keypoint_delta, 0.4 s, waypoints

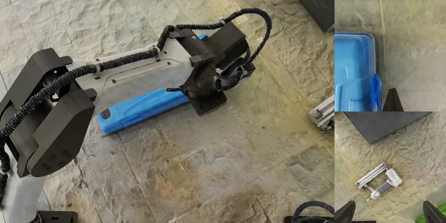R 485 394 268, 3 87 48, 100 -1 -5, 94. L 63 685 283, 18 98 8, 42 -1 -91, 0. Camera 716, -4 94 35, 100 4 0

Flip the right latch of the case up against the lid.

R500500500 L497494517502500502502500502
